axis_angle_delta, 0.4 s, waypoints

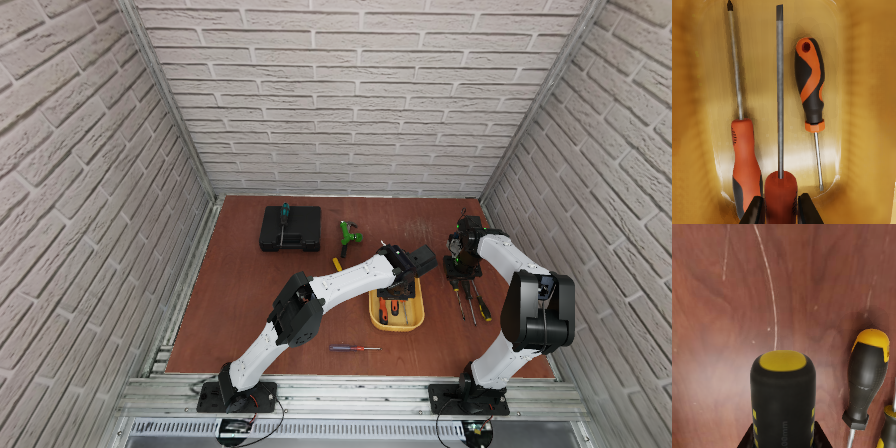R 330 -330 73, 10 -2 -99, -2 -100 2, 26. L 259 -128 101, 21 -14 -97, -9 -99 12, 17. Camera -123 53 891, 63 0 -77, 1 -100 1

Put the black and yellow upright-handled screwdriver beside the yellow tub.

right position: 0.2 0.0 0.4; rotation: 0.59 -0.56 0.59 1.8; gripper: 0.0
left position: 0.9 -0.1 0.2; rotation: -0.23 -0.75 0.63 3.2; gripper: 0.0
